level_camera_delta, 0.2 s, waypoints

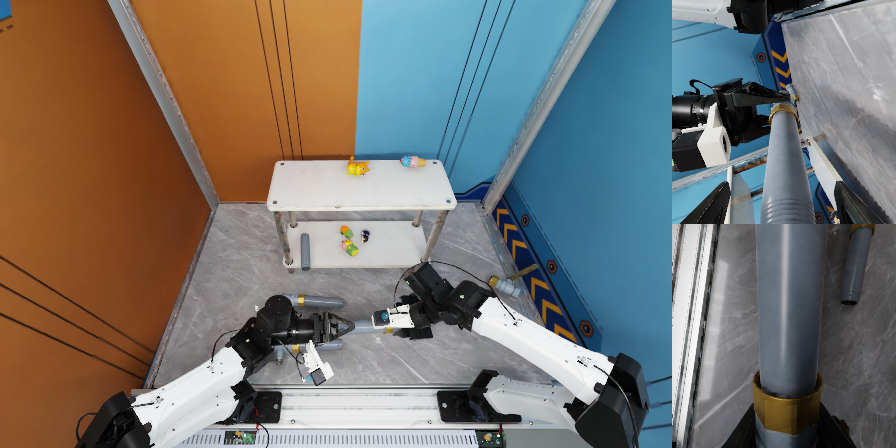R 148 748 287, -46 88 10, -13 -18 97, 41. L 15 712 266, 96 25 14, -28 94 22, 75. Camera 893, -1 76 65, 100 1 0

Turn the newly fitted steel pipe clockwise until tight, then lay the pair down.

R505504499501500499459 L479496497485497498501
